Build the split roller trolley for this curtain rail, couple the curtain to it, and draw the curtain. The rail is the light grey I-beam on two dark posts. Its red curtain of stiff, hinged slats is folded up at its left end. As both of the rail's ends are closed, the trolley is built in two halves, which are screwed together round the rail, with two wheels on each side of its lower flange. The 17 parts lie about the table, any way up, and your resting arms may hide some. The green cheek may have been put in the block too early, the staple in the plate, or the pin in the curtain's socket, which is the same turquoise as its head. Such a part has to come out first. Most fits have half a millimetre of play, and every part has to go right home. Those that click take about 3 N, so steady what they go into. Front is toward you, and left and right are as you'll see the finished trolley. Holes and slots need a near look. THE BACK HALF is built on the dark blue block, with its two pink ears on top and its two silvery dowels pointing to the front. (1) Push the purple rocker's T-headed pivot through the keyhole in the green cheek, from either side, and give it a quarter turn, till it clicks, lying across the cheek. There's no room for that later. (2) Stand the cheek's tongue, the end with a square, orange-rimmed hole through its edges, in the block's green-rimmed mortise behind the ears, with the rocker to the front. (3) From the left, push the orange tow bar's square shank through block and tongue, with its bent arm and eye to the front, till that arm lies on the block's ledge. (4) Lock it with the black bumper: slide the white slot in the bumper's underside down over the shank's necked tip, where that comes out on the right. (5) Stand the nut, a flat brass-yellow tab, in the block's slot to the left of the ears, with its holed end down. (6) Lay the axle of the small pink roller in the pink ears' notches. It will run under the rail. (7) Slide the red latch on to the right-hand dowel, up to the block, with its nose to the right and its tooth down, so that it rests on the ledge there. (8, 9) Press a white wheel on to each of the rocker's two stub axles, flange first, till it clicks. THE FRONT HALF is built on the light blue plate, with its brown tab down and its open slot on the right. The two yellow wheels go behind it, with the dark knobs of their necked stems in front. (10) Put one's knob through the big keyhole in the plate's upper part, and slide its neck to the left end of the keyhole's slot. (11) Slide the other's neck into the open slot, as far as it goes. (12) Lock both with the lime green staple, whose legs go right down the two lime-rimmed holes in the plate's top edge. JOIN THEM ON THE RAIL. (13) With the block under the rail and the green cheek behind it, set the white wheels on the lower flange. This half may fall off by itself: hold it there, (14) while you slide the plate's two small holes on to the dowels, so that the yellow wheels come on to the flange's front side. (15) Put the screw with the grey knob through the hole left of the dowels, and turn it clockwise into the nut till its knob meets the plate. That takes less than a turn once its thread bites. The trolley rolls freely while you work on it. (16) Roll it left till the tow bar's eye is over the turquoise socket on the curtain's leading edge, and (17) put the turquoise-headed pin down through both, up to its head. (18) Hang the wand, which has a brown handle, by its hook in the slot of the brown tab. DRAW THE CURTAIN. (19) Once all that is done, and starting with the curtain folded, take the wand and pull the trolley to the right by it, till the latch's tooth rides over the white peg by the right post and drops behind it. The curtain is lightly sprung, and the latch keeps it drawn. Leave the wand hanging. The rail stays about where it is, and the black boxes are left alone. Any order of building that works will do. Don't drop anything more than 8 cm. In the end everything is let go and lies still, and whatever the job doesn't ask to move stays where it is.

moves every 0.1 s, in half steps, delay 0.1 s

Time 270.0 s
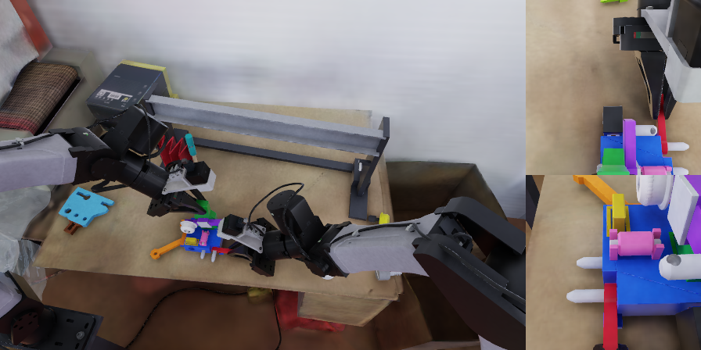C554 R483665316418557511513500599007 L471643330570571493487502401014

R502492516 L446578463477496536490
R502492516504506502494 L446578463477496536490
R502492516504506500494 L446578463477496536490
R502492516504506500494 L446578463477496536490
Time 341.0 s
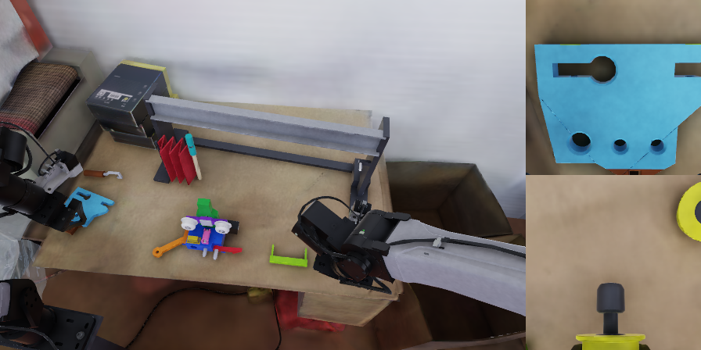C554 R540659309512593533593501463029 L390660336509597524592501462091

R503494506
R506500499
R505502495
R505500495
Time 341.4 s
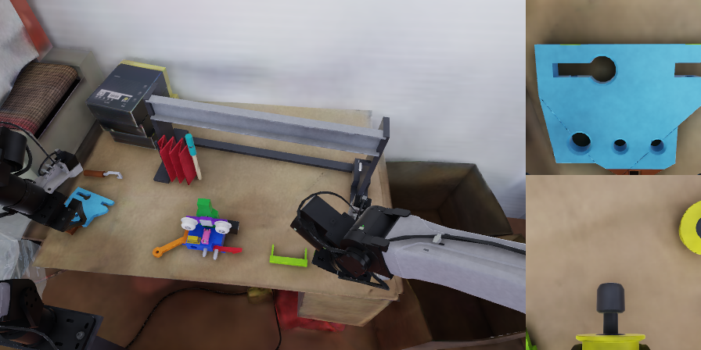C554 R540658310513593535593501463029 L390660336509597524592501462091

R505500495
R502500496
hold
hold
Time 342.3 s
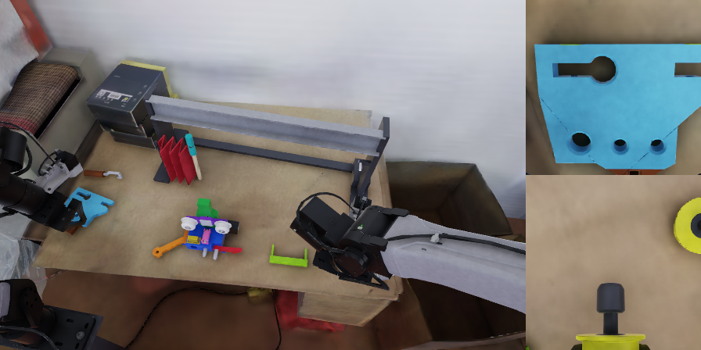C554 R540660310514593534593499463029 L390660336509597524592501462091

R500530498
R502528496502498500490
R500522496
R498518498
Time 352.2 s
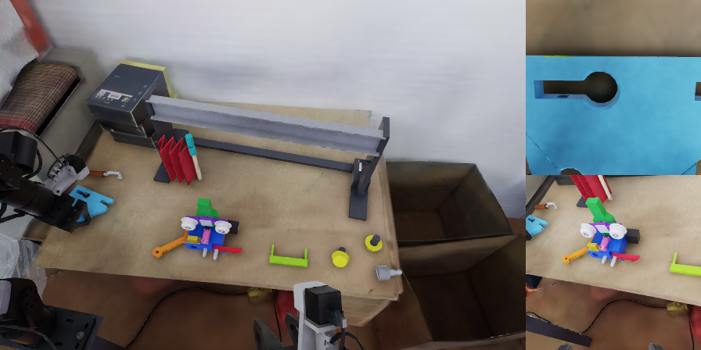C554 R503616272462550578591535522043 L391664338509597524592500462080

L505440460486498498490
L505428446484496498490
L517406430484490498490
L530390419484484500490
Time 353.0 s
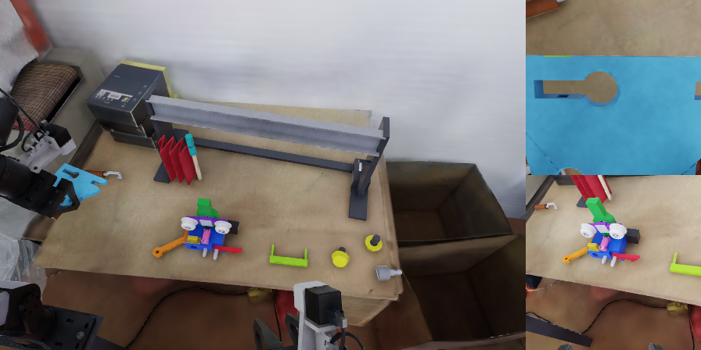C554 R503616272462550578591535522043 L411627326512596525591499459080

L622446459495460507490
L630460476497454506490
L639480487498450504490
L646494494500450504490
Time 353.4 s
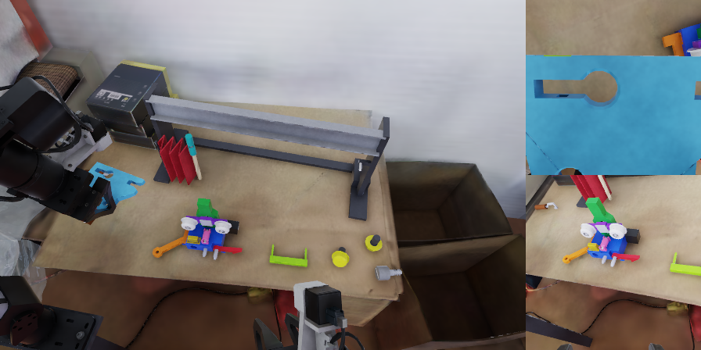C554 R503616272462550578591535522043 L434619319513596524593496464080

L649506500501454506490
L655508505505460505490
L656524511507466505490
L654540513509470507490
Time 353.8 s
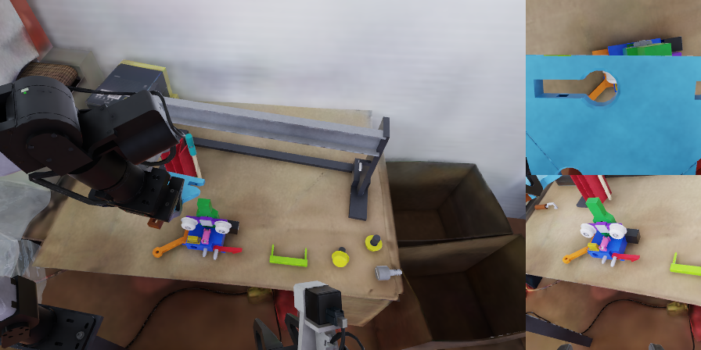C554 R503616272462550578591535522043 L462619317511597522597494476080

L651558519509474507490
L652566525511476507490
L649586535511480505490
L646600538511484505490
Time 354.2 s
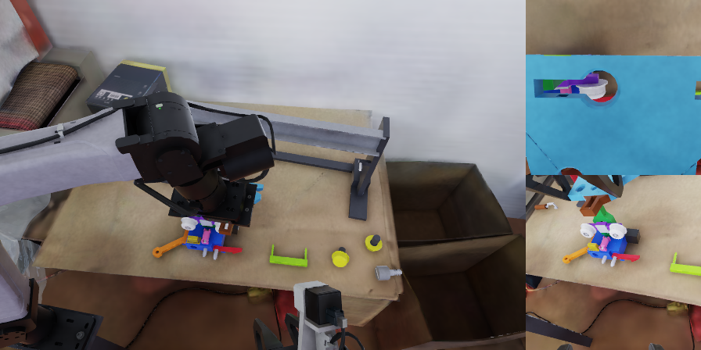C554 R503616272462550578591535522043 L492628318509597522599495485080

L631624546512490503490
L620640553512494503490
L582640554512496503490
L558632555512496503490
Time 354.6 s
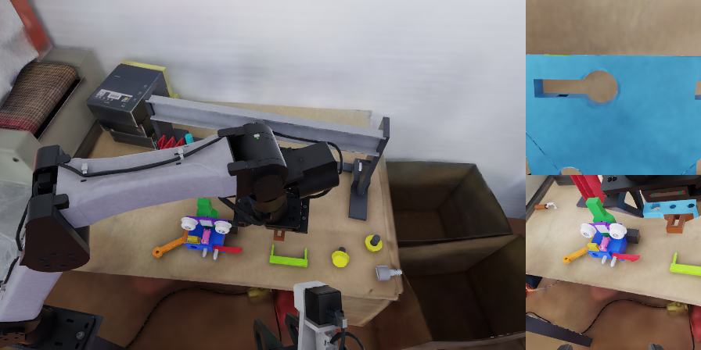C554 R503616272462550578591535522043 L510647322508597522599494487080

L524604547511496507490
L503590543511496511490
L494572535511496511490
L488558529511496511490
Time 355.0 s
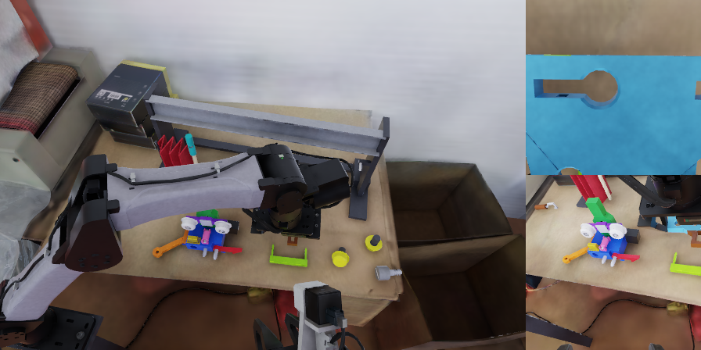C554 R503616272462550578591535522043 L513654325509597522599493488080

L487550525508498513490
L485548522508498513490
L483548522508498515490
L483548522508498515490
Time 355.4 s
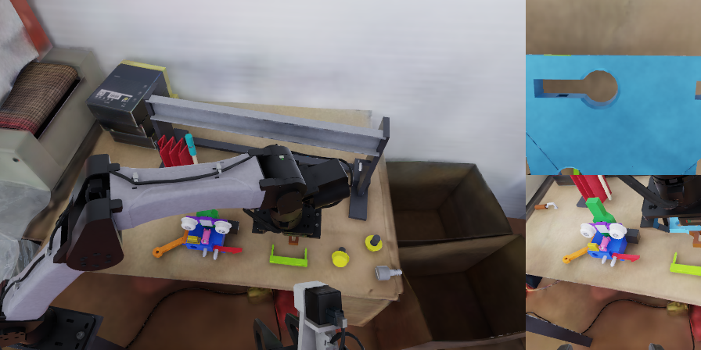C554 R503616272462551578591535522043 L513656326508597523599494488080

L483544520508498513490
L486528514507500509490
L493510509505500505490
L500498504
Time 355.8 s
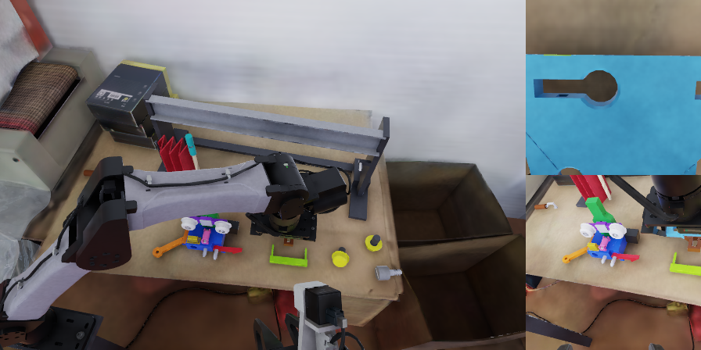C554 R503617272462551578591535522043 L511661328503597526599500489080

L502496500
L502498498
L502498498
L502498496
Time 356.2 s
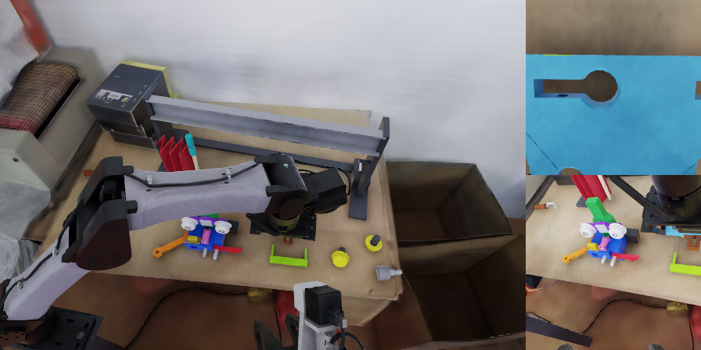C554 R503617272462551577591535522043 L511661329503596527599500489080

L502498496
L502498498
L502498498
L502498498
L504498499
L502498498
L502498498
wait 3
L506510501498500498490
L510522503499500496490
L506528501
L500536498
L490538497
L489532495495500505490
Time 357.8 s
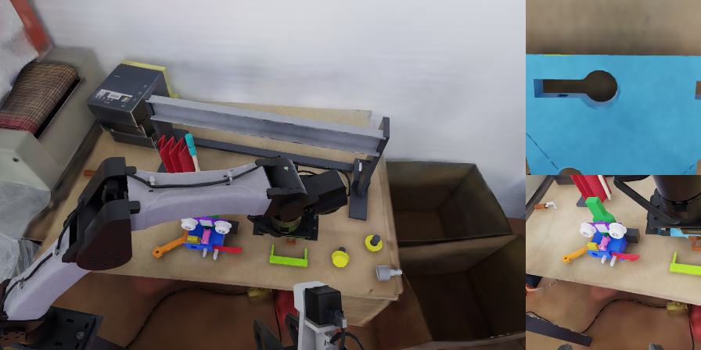C554 R503617272462551577591535522043 L512664329505596527599498489080

L490520497
L492516497
L493514495
L492512497
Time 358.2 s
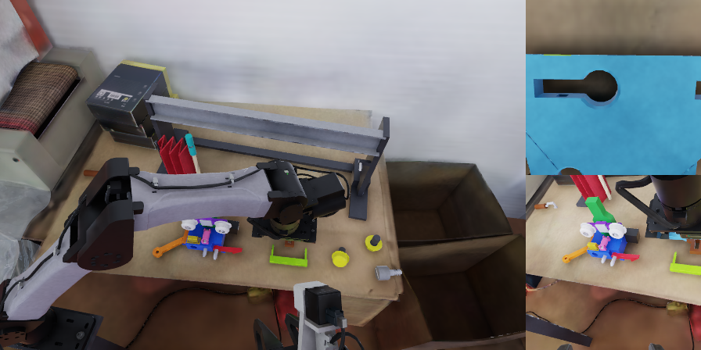C554 R503617272462551577591535522043 L512665329504596527599499489080

L492512497
L492512497
L492512497
L493510495
L492510497
L494508497
L498504500
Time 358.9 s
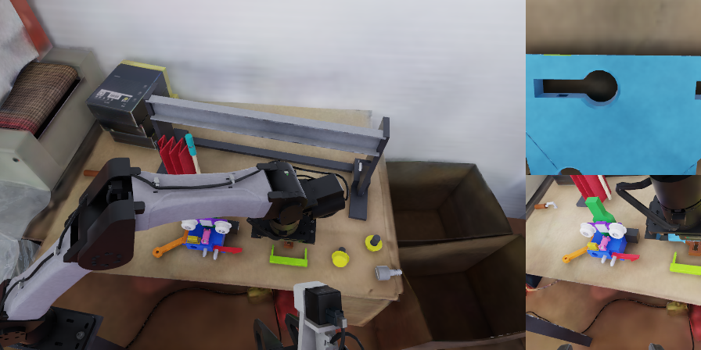C554 R503617272462551577591535522043 L511666328504597526599499489080

L498502500
hold
hold
hold
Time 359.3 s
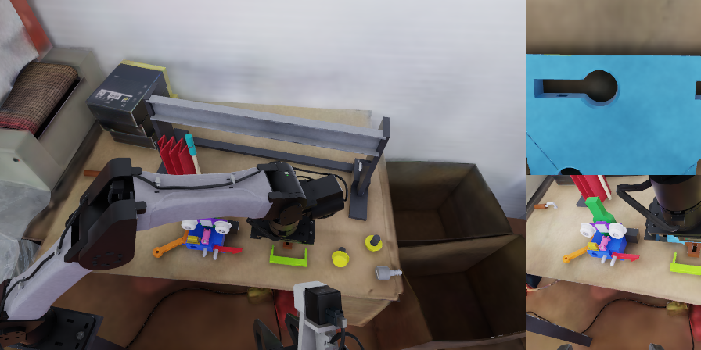C554 R503617272462551577591535522043 L511667328503597525599500489080

hold
L502498500500500498514
L502498500500500498513
L500498500500500500511
L500496500
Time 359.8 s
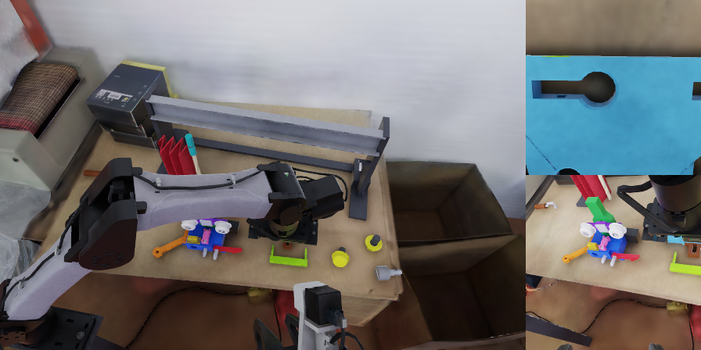C554 R503617272462551577591535522043 L511667329504597526599499489091

L500496500
L500494500
L495490495500500502500
L489482491497500506500
L488468486497500506500
L488452484
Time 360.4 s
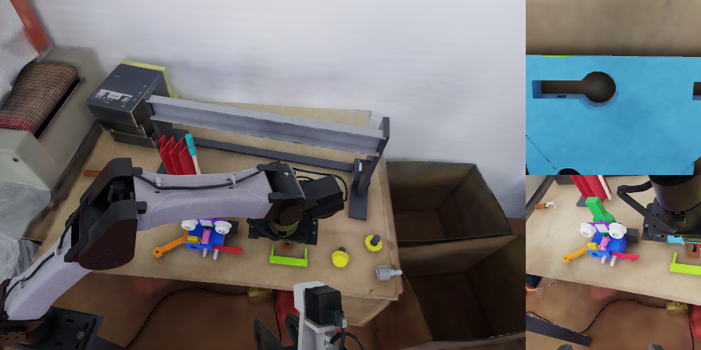C554 R503617272462551577591535522043 L511666328503597525599500489091

L496440485502500500500
L502428486506500497500
L490392483517500490500
L477356475528502483500
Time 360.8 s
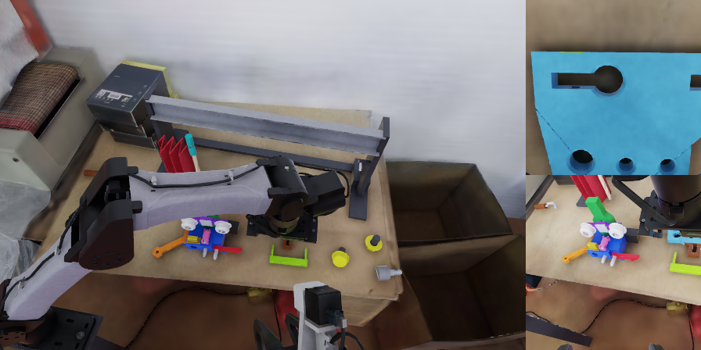C554 R503617272462551577591535522043 L510662328502597525599501488091

L445326459535504480500
L427312453537504476500
L411324453537502474500
L403346454537500476500
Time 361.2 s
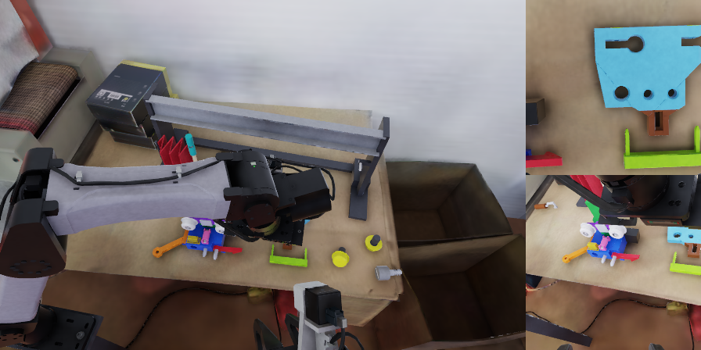C554 R503617272462551577591535522043 L498638319510592537598497483091

L391376450539498477500
L388392446540498473500
L395430449538500472500
L411458455534500470500
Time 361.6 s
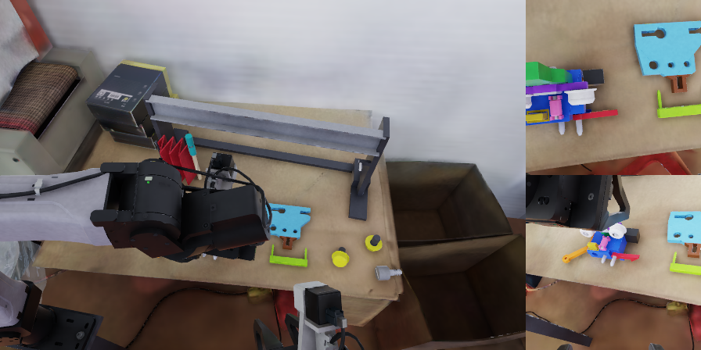C554 R503617272462551577591535522043 L479624308518585549597492477091

L437492472525498479500
L458512483516498486500
L484504496512496487500
L496492501510496487500
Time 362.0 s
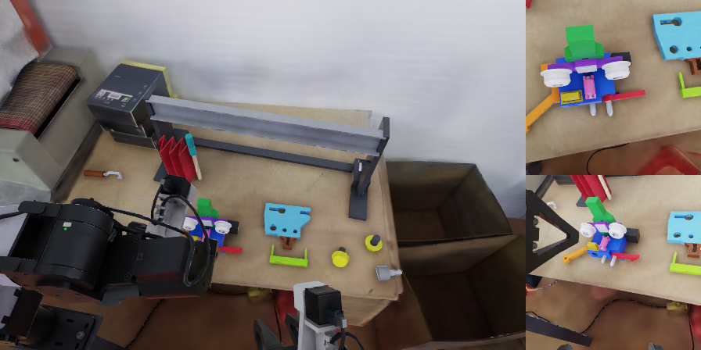C554 R503617272462551577591535522043 L469628302521581554596493474091

L505476505508496485500
L505474505508496485500
L503474504508496487500
L501474504508496487500
